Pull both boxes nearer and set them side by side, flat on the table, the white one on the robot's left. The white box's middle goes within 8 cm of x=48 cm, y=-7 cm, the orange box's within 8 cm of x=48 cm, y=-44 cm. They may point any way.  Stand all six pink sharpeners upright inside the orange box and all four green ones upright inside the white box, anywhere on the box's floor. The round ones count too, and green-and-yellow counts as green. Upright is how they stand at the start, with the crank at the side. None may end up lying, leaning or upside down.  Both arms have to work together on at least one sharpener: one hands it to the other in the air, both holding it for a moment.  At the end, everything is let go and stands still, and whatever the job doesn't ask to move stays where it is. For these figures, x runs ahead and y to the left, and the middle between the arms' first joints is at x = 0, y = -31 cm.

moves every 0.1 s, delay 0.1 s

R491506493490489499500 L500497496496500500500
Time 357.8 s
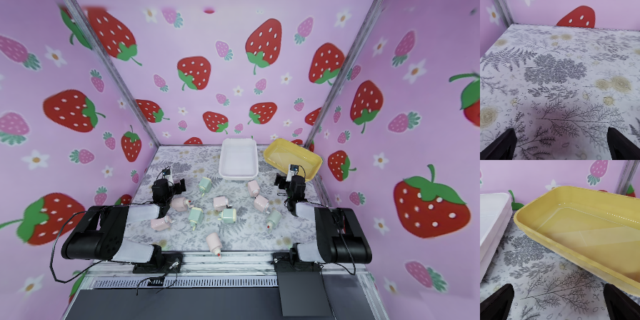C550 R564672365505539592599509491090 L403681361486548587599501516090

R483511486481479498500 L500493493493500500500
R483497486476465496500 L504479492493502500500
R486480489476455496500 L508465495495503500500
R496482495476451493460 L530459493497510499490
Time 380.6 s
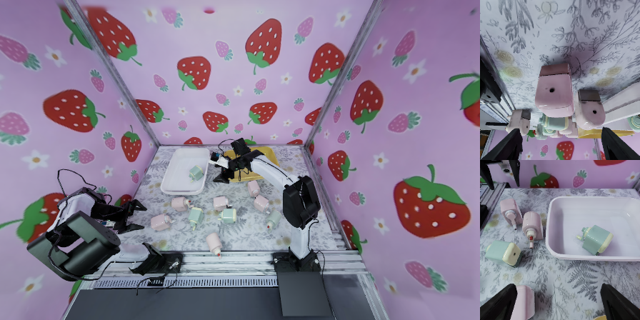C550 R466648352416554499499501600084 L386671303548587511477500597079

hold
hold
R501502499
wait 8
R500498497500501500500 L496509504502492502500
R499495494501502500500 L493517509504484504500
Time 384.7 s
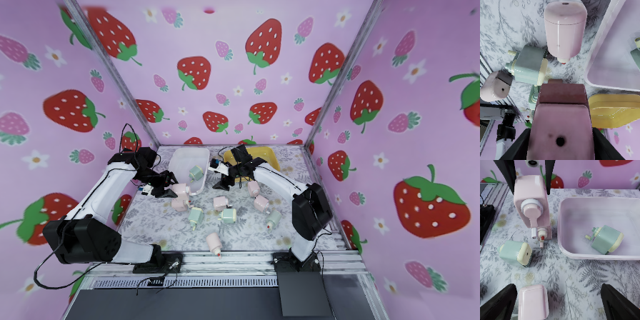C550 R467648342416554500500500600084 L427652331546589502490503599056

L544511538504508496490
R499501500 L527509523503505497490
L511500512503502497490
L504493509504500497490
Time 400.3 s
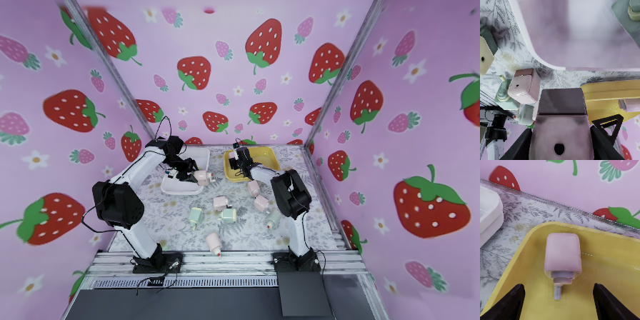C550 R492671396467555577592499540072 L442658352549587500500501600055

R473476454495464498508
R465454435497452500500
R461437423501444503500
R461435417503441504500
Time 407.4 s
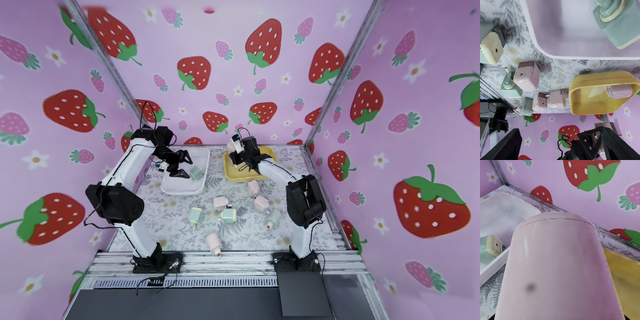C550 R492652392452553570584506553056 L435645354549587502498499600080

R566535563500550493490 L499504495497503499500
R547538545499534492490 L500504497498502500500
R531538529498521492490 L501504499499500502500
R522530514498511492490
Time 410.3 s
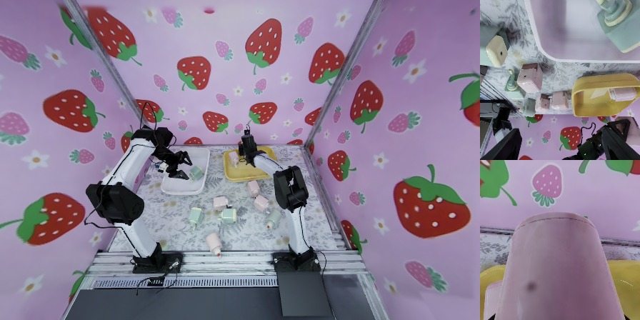C550 R508662414492550586600501509056 L435646353549587500500501600080

R500591495497501499490
R503588490493500497490 L499501499499501500500
R503555491495500498490 L501504495499506505500
R501525495499500500490 L503506491500511510500
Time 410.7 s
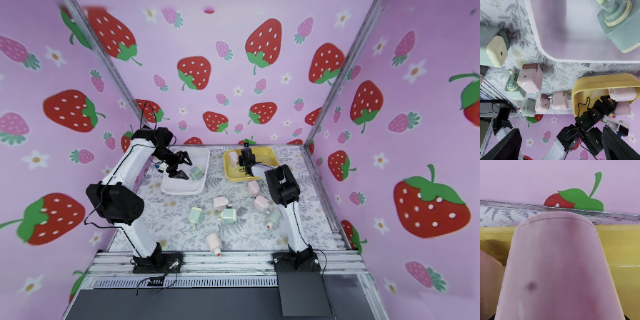C550 R509689413493556583600499509056 L435646352549587499500501600080

R500507498 L521511483503525518500
R500505497 L537515478506536524500
R501509495499501500514 L553524473509544527500
R502511493498501499513 L558532473511547527500
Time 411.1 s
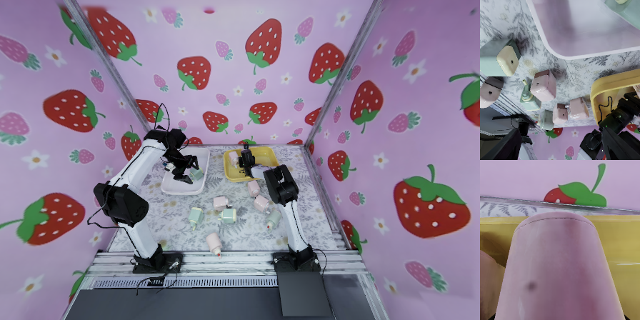C550 R508691413493554584600499509056 L445649346533594492526499596080

R502506490497501499512 L558534473514547527500
R503502486496501498500 L557533476517547526500
R507485463492501497500 L562525479522547522500
R510466441488500496500 L566517482525548519500
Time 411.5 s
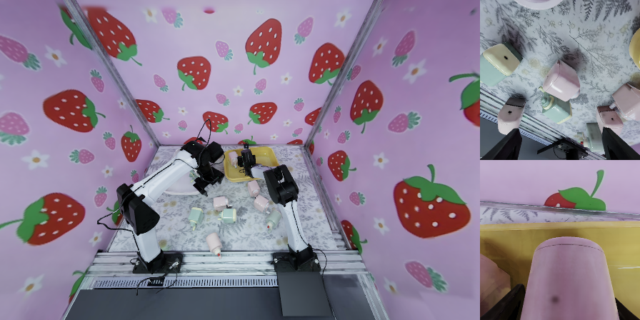C550 R508689413493552585600500509068 L468655331507600494573499569080

R521448425484499496500 L571511483528548515500
R530439423483498498500 L575507484530549512500
R546461427481498498500 L581503484532549506500
R557491428477497496500 L585500483534549502500
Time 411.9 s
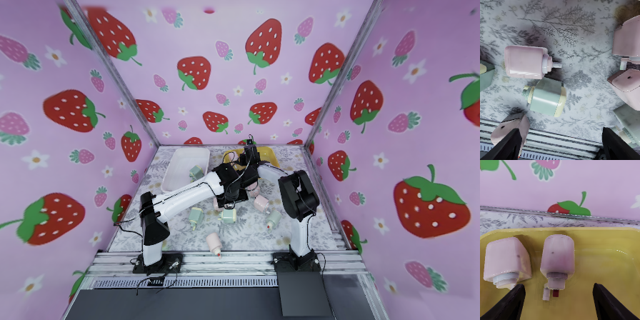C550 R513664397490555583599501511068 L492658318498599517598499521080

R566528434474499495500 L590501481534549497500
R566549437474500494500 L594503478534549492500
R547551450478500495500 L588512476531545489500
R530542462484500496500 L580522473528542487500
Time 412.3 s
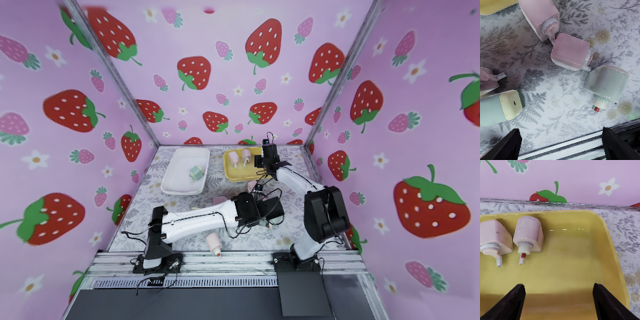C550 R534660383494564577600502506068 L517659304517590540594497467080

R514530476489500497500 L551528482518528493500
R508525481490501497500 L528526491510516497500
R505520484492501498500 L518511502507506496500
R505519484492500498500 L512508508505502497500
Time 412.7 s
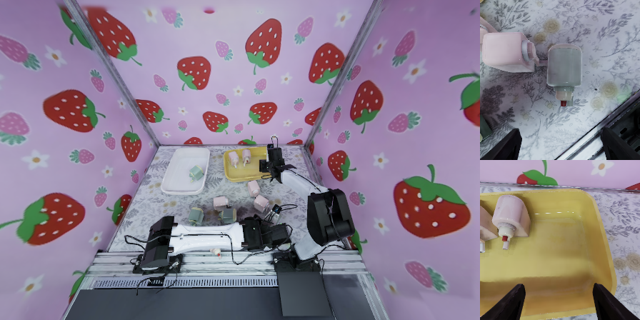C550 R539664380496568573600501505068 L528670294532585542579500439080

R504520484492500498500 L510505508504500498500
R503520484492500498500 L510502508504500498500
R503520484492500498500 L509502508504499498500
R504519484492500498500 L509502508504499498500
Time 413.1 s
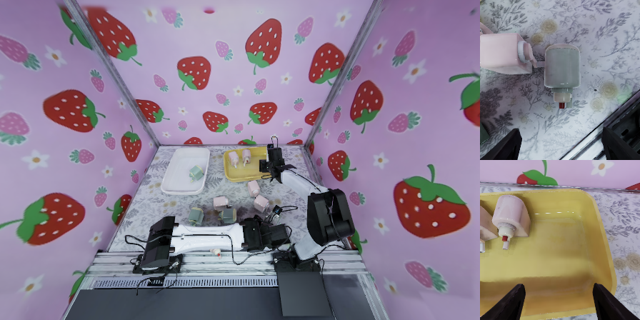C550 R539664380496568573600501505068 L529671294533584542578500438080

R504519485492500498500 L508503507503499498500
R503514488493500498500 L506502505
R501507493496500499500 L504500504
R501502497 L502497503
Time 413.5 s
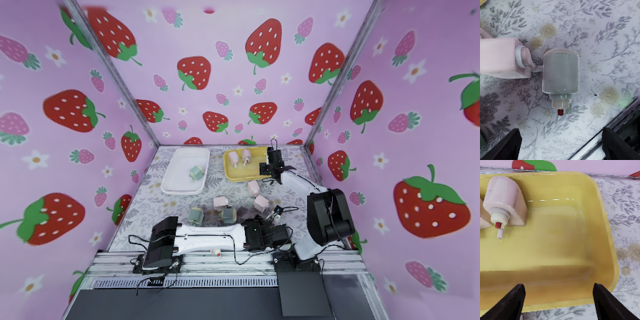C550 R539669377497573568600500505068 L531672295534583545579501438080

L501497502
L501497501
L501498500
L500498499
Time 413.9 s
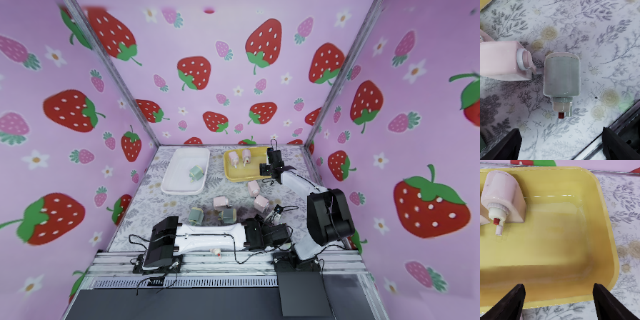C550 R540669376497574567600500505068 L531672296534582545579501439080

hold
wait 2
R505498488495497499500 L503498501499502501500
R510497475488495499500 L506496504498503501500
R530486457483495499500 L516501510499504498500
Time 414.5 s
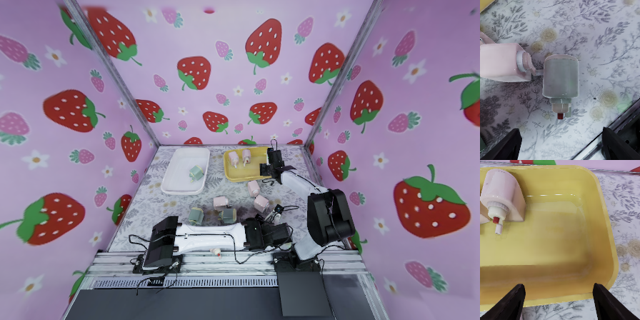C550 R540669374497575566600499505068 L532670297535582545579500438080

R547477445480494500500 L522511514499504496500
R561485445483497500500 L526538521499504498500
R565498448485499501500 L531557527498503498500
R546515461488499501500 L525556524498502500500
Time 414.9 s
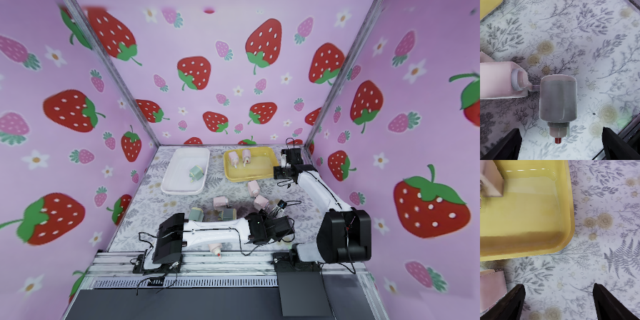C550 R559662361499583556600499502068 L538674303538581546578499437080

R528525472489499501500 L517546518498501501500
R507519485493498501500 L511520507
R499509495497498502500 L510502500498502497500
R497504499498498502500 L509495497498502496460
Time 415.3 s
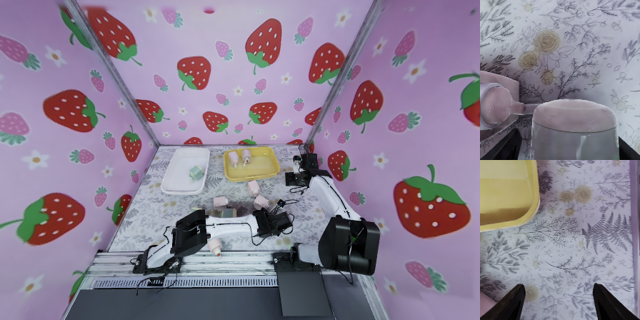C550 R570666352502587549600499499068 L540690310533583545579502438080

R497503500 L507496495498502497460
R498503500 L505498495499502498460
R498502500 L504499495499502498460
R498502500 L504499496499502498460
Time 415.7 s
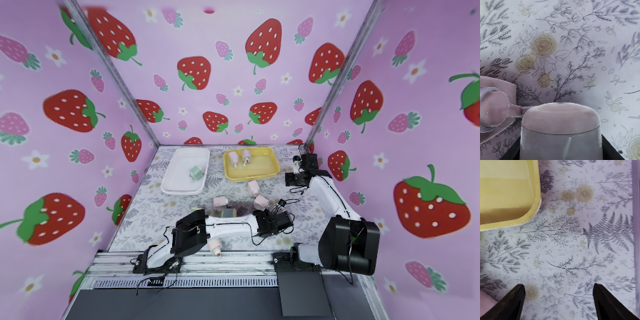C550 R570666352501588548600499500068 L541689310535582545578501438055

R499502500 L504499497499501498460
L502500497499501500490
L499501497
R500499502 L493490497498500503490
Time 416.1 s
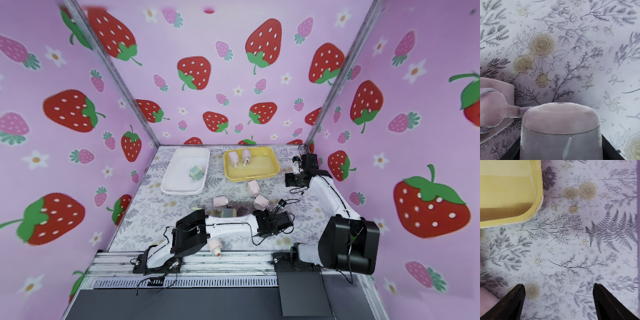C550 R569667352499588547600501501068 L541689310536582544578500437055

R500498502 L486480495498500506490
R500497502 L482456494497500508490
R500498502 L480433495498500508490
L489418499500499503490
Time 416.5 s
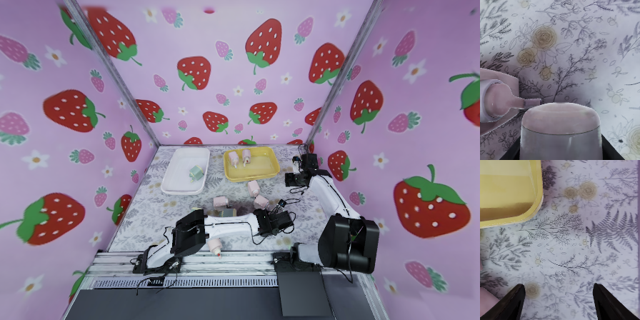C550 R569667352499588547600501501068 L539687309530586541577503437055

L495415501501499499490
L482421511502497495490
L466431519502495494490
L442449532502492496490
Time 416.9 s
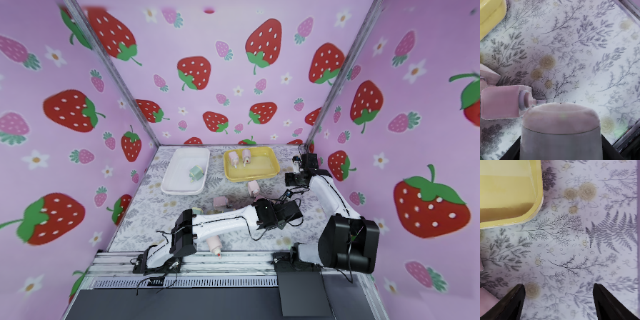C550 R569667352499588547600501501068 L541664310535584542578500437055

L428455546503489494490
L420466553504488495490
L421473552504488494490
L424479548504490495490
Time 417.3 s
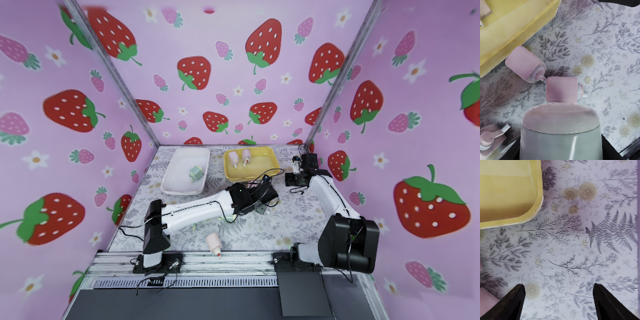C550 R569667352499588547600501501068 L516657323529584546585500447055

L425484545504491496490
L425486545504491496490
L425485545504492496490
L426484545504492497490
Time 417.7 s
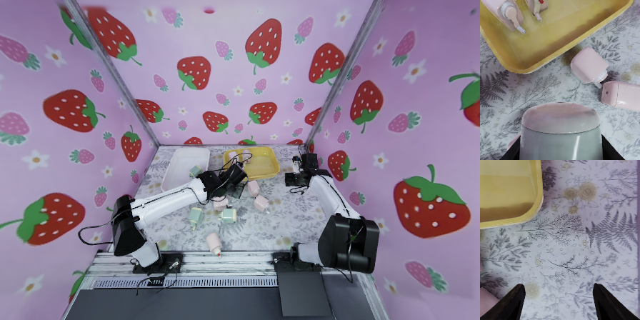C550 R569667352499588547600501501068 L489656339522584549591500459055

L426484545505492497490
L426486544505492497490
L425488543504492498490
L426488546504492498490
